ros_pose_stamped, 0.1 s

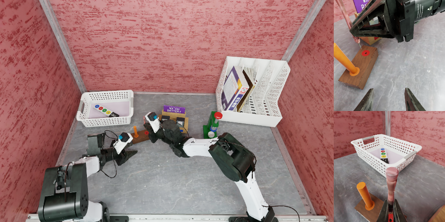R 421 156 108, 62 74 -26, 77 -63 2, 10. L 308 217 80, 51 -74 -45, -82 -57 0, 45. Camera -128 71 884, 64 -2 -77, 0 -100 2
right_pose: {position: {x: 0.4213, y: 0.1560, z: 0.1083}, orientation: {x: -0.715, y: -0.344, z: -0.553, w: 0.254}}
right_gripper: {position: 0.0095}
left_pose: {position: {x: 0.3075, y: 0.2168, z: 0.0796}, orientation: {x: 0.753, y: -0.397, z: 0.465, w: 0.244}}
left_gripper: {position: 0.0447}

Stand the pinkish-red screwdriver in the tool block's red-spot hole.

right_pose: {position: {x: 0.4190, y: 0.1526, z: 0.0985}, orientation: {x: -0.719, y: -0.347, z: -0.548, w: 0.250}}
right_gripper: {position: 0.0000}
left_pose: {position: {x: 0.3075, y: 0.2167, z: 0.0795}, orientation: {x: 0.753, y: -0.397, z: 0.465, w: 0.243}}
left_gripper: {position: 0.0450}
